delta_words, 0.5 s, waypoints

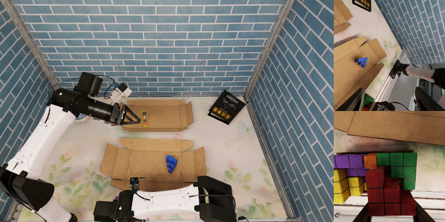R -112 818 180, -2 97 24, 100 0 8, 53. L -115 555 414, 86 51 2, 45 -75 -48, 73. Camera 895, 0 77 64, 100 0 0

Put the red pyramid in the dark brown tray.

R right 2 down 1 ccw 1 close 6 L open 1
